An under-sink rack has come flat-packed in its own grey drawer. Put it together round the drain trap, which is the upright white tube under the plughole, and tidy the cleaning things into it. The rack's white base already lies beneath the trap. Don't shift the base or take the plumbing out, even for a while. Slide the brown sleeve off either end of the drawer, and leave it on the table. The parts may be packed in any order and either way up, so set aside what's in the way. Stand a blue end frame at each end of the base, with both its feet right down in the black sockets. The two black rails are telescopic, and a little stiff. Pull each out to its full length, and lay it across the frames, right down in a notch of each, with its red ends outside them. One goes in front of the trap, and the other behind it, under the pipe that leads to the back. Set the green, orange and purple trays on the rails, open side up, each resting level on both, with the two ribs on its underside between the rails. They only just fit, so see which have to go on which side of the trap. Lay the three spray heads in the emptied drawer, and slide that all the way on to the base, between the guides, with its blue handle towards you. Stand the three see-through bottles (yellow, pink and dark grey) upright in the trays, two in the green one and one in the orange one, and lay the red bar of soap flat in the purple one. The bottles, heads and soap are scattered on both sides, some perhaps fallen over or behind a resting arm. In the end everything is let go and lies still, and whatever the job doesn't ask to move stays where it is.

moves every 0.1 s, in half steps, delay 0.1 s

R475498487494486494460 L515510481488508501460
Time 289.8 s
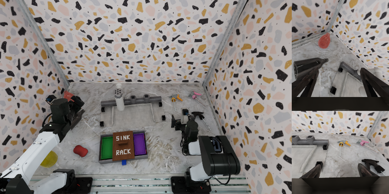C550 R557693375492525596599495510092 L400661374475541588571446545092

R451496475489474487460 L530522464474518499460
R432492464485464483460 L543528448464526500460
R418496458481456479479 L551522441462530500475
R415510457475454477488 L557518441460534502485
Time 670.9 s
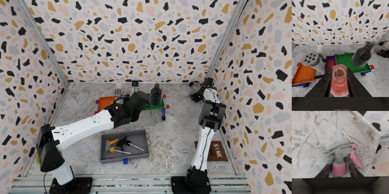C550 R599716432491585552582476553050 L491644376502538592600502497031

L532486538506490500490
L508494538504490502490
L492494538504490502490
L490488543506492500490
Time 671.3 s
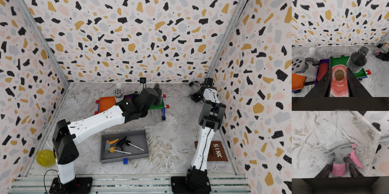C550 R599716432491585552582476553050 L499645382502538593600501498031

L486490545504492500490
L488490539504494500490
L496484532506496500490
L495484526506498500490
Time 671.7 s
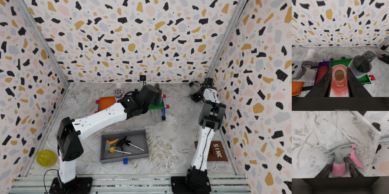C550 R599716432491585552582476553050 L498647388499538592600502500031

L497482526506496498490
L496482528506496498490
L494482530506496498490
L493484524506496500490
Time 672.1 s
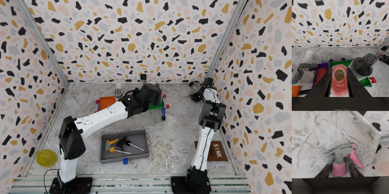C550 R599716432491585552582476553050 L499647390500538592600502499031

L493482518506496500490
L495478512506496498490
L493478510506496498490
L493478510506496498490
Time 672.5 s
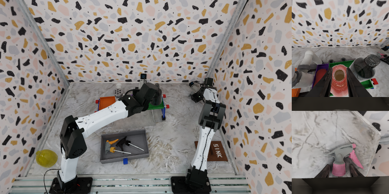C550 R599716432491585552582476553050 L499648392500539592600503499031

L493478510506496498490
L493480510506496498490
L492486506506496498490
L494494504
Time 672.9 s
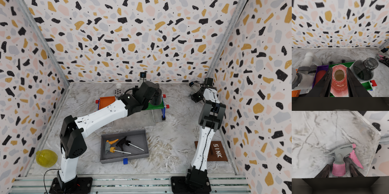C550 R599716432491585552582476553050 L498646393500537593600501499031

L494498500
L494502500
L496504498
L496504498
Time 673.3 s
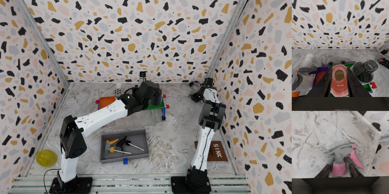C550 R599716432491585552582476553050 L498645393500535594600500500031

L498506498
L498506498
L500506498
L500504498
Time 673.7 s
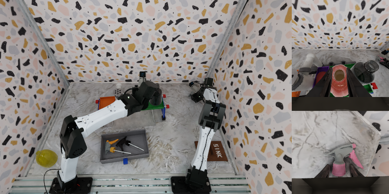C550 R599716432491585552582476553050 L498645393499535594600501501031

hold
hold
L498506498
L496512496
L496510496
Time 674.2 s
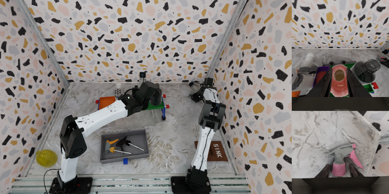C550 R599716432491585552582476553050 L498647393498536593600502501031

L496502496
L496492496
L496488496
L496480496504500496490
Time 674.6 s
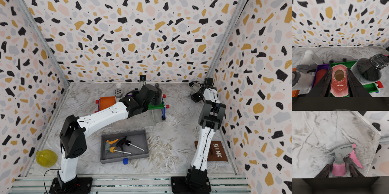C550 R599716432491585552582476553050 L497652393498538593600504501031

L496470496504500494490
L496474496506500494490
L496480496506500494490
L496486496504500494490
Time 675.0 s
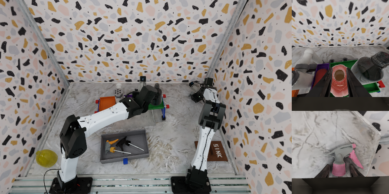C550 R599716432491585552582476553050 L497653393497538593600504501031

L496486496504500494490
L496482496506500494490
L496486496506500494490
L496492494504500494490
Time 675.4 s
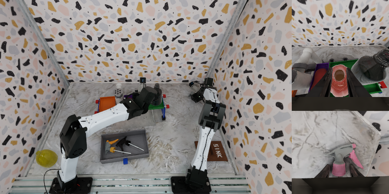C550 R599716432491585552582476553050 L497655393497537593600504501031

L496498494
L496504494
L498510494
L500500500500500500490
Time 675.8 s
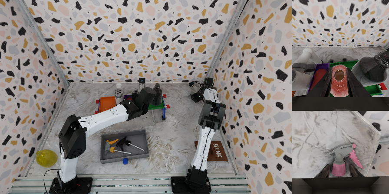C550 R599716432491585552582476553050 L497655393497535594600501502031

L500500500500500500490
hold
hold
R498502498500500500460 L500500500498500500524
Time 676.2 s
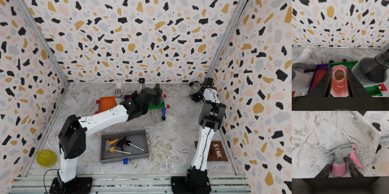C550 R599716432491585552582476553050 L497655393497534594600501503031

R498502498500500500460 L500500500498500500524
R498500500500500500469 L500500500498500500518
R498498498498500502471
R498498496498500502471
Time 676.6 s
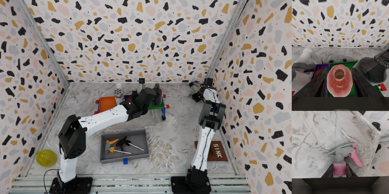C550 R600716432492585552582475552030 L497655393497534594600501503053

R498498496498500502471
R496480498 L500486472
R496464498 L499478444
R498448498 L495470418
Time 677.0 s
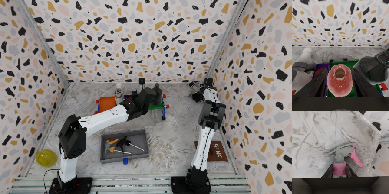C550 R600716431492585551582476553030 L496655392496535593600502503053

R498446502 L494464422
R500434508506500500490 L472464423
R501426510508500498490 L446476431500496496500
R503412512510500497490 L426490426496494498500
